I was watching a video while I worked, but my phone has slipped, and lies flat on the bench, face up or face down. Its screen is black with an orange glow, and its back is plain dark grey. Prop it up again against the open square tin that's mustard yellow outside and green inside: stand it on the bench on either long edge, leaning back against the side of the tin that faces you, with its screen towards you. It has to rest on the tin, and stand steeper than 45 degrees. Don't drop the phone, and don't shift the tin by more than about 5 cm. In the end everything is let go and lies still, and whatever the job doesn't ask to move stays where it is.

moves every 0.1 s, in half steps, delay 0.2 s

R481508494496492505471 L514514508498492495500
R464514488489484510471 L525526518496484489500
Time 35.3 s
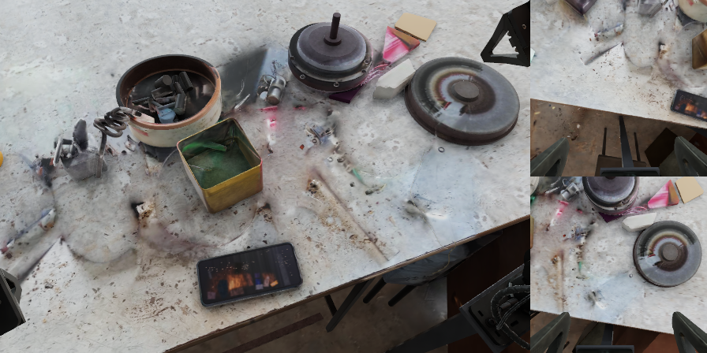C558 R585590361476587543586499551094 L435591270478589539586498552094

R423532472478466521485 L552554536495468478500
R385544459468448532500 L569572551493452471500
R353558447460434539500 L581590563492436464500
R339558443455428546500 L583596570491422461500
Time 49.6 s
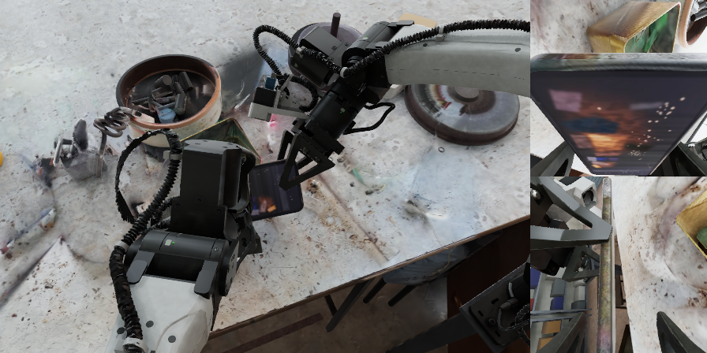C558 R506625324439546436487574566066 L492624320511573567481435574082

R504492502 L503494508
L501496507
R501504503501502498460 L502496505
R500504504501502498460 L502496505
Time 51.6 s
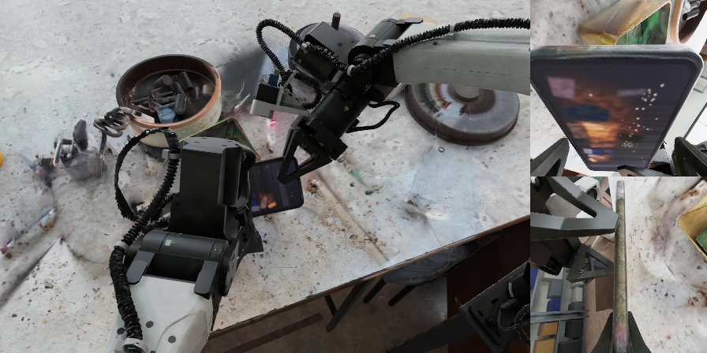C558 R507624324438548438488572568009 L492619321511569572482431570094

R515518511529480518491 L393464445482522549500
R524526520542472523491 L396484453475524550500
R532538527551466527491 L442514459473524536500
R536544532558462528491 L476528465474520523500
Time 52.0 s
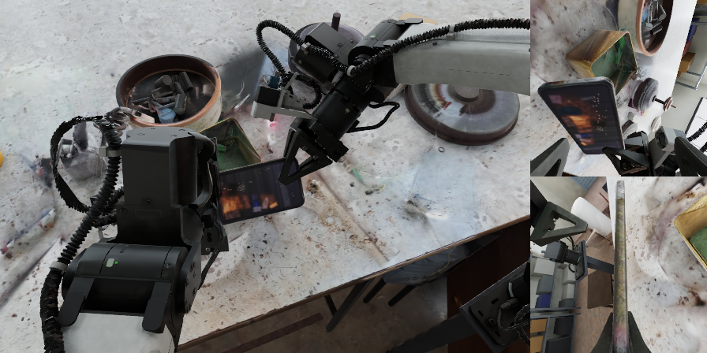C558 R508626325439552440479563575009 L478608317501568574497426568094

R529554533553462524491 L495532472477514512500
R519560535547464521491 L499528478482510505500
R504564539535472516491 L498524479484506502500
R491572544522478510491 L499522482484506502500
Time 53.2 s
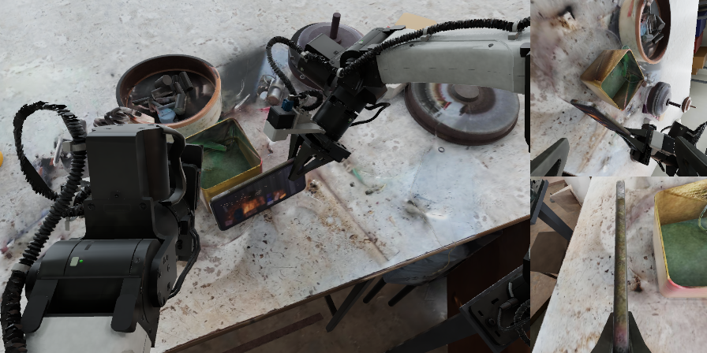C558 R511642336444564448451525584009 L476609315499572570509431572094

R491504509 L498514490490502498500
R491504509 L498510495494500499500
R491504509 L501508498
R491504509 L500506500
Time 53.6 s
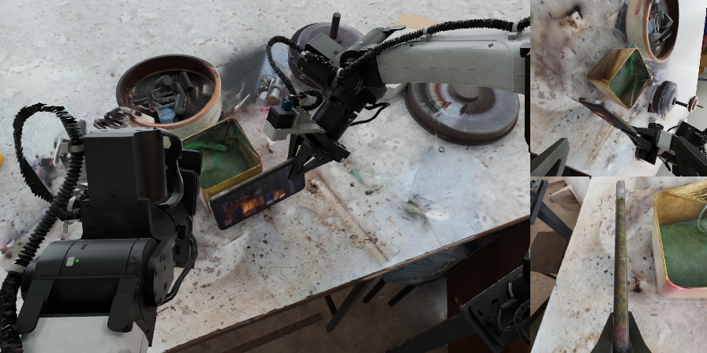C558 R511642337443564448451525584009 L475610313500574567510433574094

R492504507 L500506500
R492504507 L500506500
R492502507 L500506500
R493502506 L500506500
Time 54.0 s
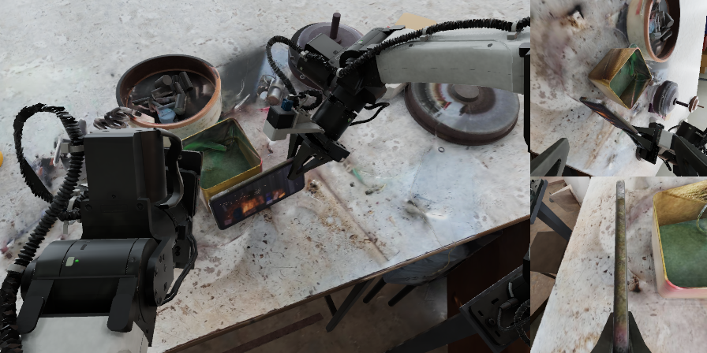C558 R511642337443564448451525584009 L475610313500574567510434574094

R493502506 L500506500
R493502506 L500506500
R493502506 L501504503
R493502506 L501504503
R493502506 L501504503
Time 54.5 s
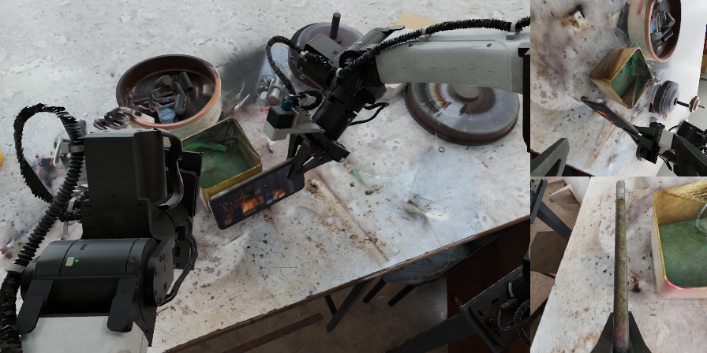C558 R511642337443564448451525584009 L475610312500575566510434575094

R493502506 L501506503
R496500505 L501506503
R497496501 L502506501
R497494497
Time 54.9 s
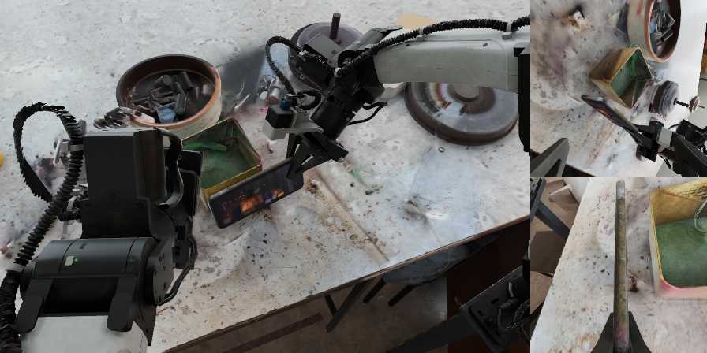C558 R510643338443564448451524584009 L475611313500575566510434575094

R498492495
R498494495
R498494495
R495500498
R494504499496498500491
R491510500
R491512500494500499491
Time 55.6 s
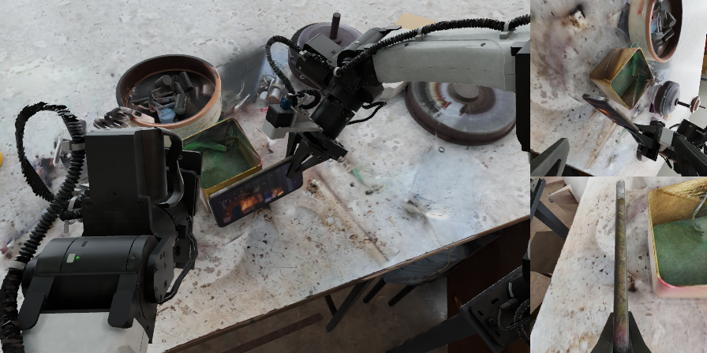C558 R510644339443564448451524584009 L475611313500575566510434575094

R494512499494500499491
R492510499494500499491
R491510500494500499491
R491510500494500499491
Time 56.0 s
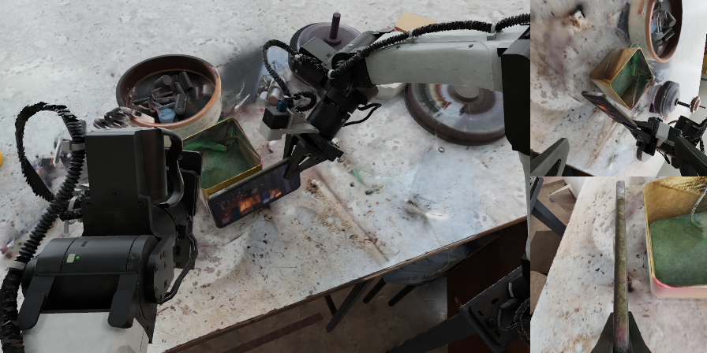C558 R509646339444564447451526583009 L475611313500575566510434575094

R491510500492500499491
R491510500492500499491
R494510499492500499491
R497512497492500499491
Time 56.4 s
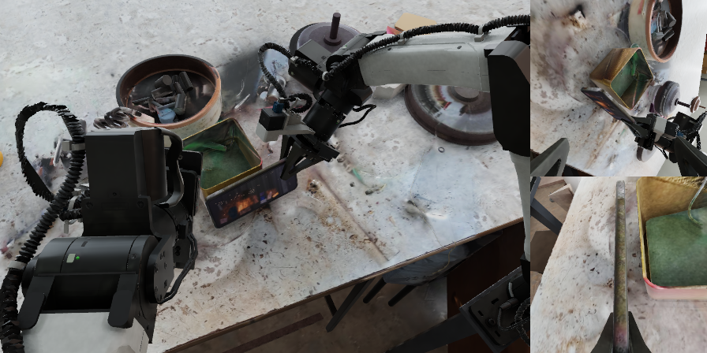C558 R507649341444564447451527583009 L475611313500575566510434575094

R501514494491500496491
R500514496491502496491
R500512496493502497491
R501512494492502499491
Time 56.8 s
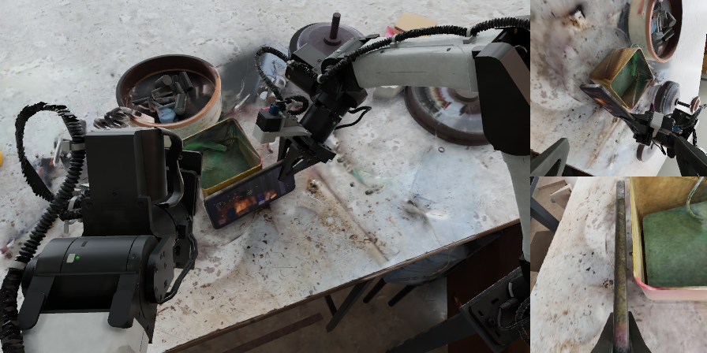C558 R507651341445564446451528583009 L475611313500575566510434575094

R500514496494500499491
R501516494494500499491
R502520495495502498491
R502524495
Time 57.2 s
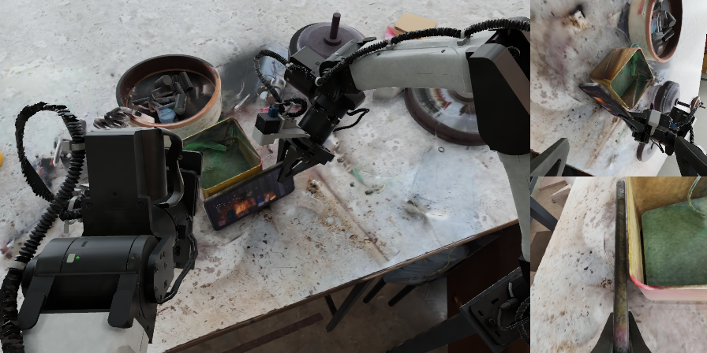C558 R507653341445563445451529582009 L475611313500575566510434575094

R505528494
R508532493495500496491
R509538489494500493491
R511540490494500493491
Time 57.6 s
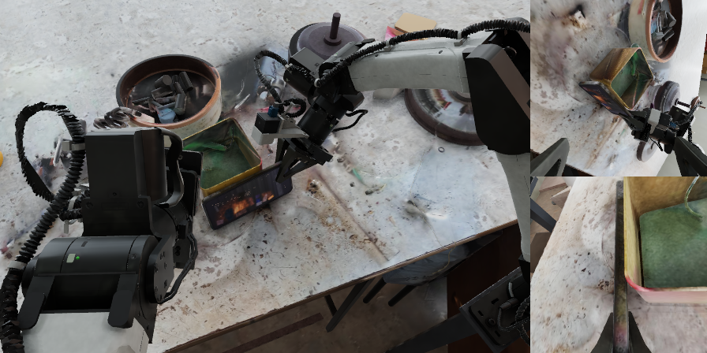C558 R506653342444562445451528582009 L475611313500575566510434575094

R513544491495502491491
R500500500500500500491
hold
hold
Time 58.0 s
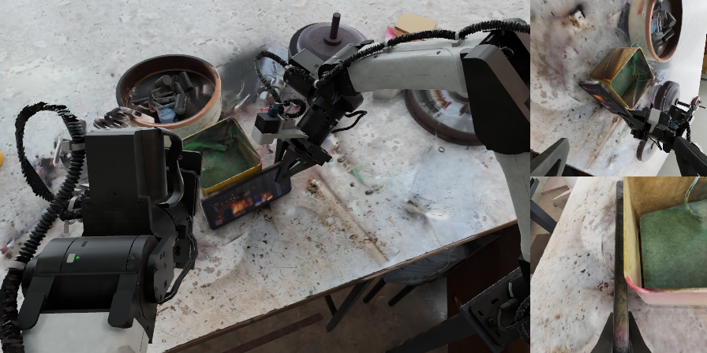C558 R506653342443561445450528582009 L475611313500575566510434575094

hold
R500502500500500500535
R500502500500500500535
R500502500501500498526
R504506500
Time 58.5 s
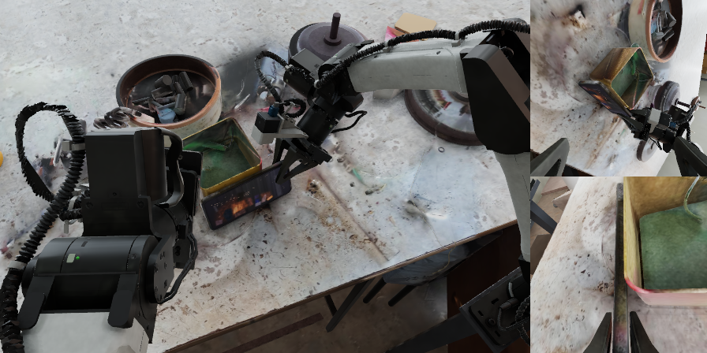C558 R505653342442560445450527582042 L475611313500575566510434575094

R505508498
R506510496
R518498508500504496500
R528488517502506496500
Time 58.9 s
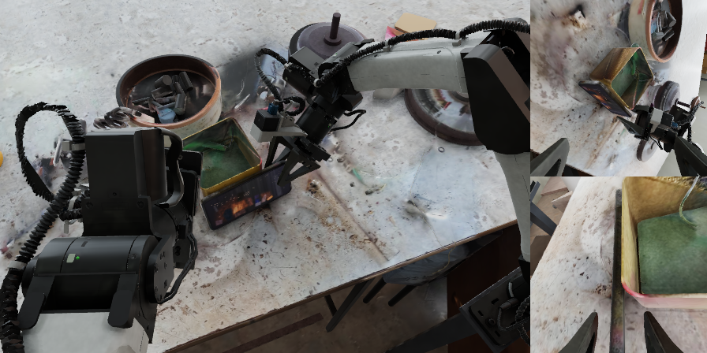C558 R505652342442559445450527582043 L475611313500575566510434575094

R548456530506512501500
R565426536509516504500
R566408523513516506500
R558400508514514508500
R540436489509508504500
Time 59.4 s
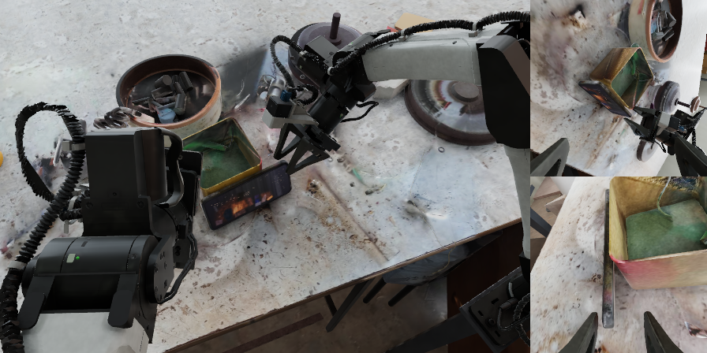C558 R511646350435559452456522587043 L475611313500575566510434575094

R526474481
R516500483499502493500
R514508484497502492500
R513506486497502492500
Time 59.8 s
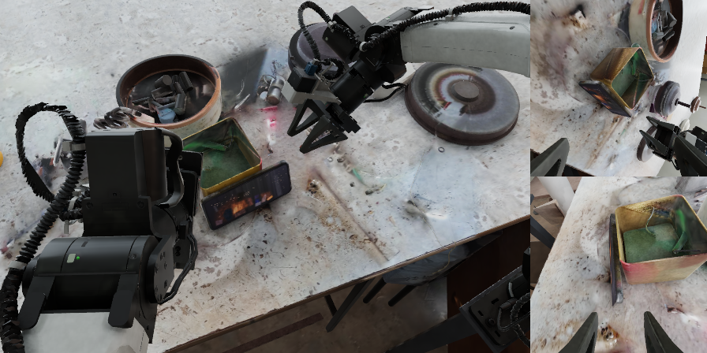C558 R514637351431558457457516589043 L475611313500575566510435575094

R513506486497502492500
R513506486497502492500
R513506486497502492500
R513506486497502492500
R512504488499502493500
R508500493
R506494496
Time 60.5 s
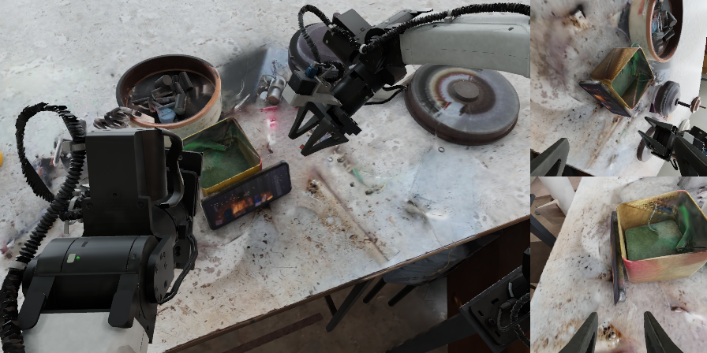C558 R515638349432558456457518589043 L475611313500575566510435575094

R505494498
R505494498
R504494500
R503496499
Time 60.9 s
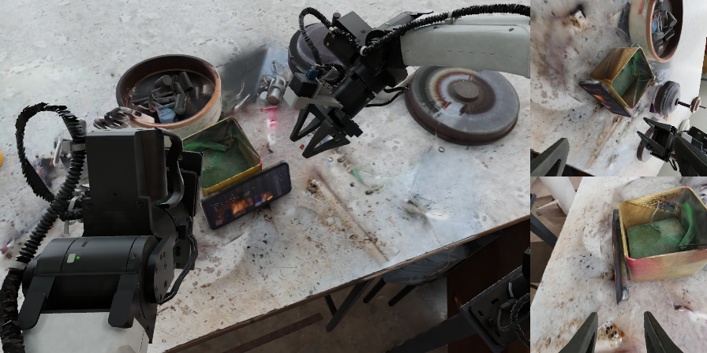C558 R515638349432558456457518589043 L475611313500575566509435575094

R503496499
R504496500
R504496500
R504496500
R503496499
R504496500
R504496500
R504496500
R503496499
R503496499
R504496500
R504496502
R504498500
R503498499
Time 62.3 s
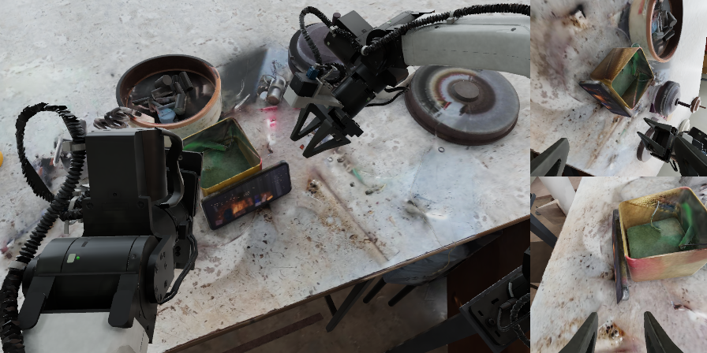C558 R516638349432559456458518589043 L475611313500575566509435575094

hold
hold
R504498502
R504498502
hold
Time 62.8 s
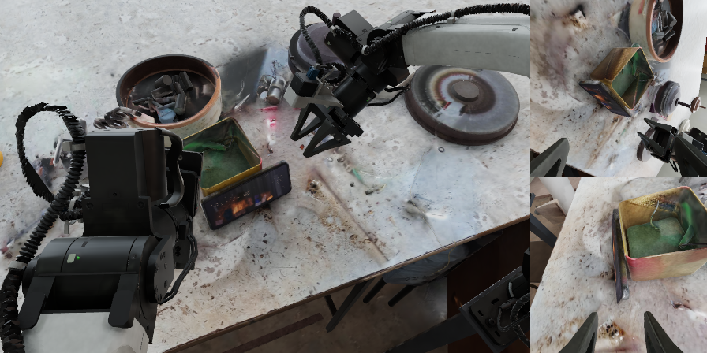C558 R516638349432559456458518589043 L475611313500575566509435575094

done
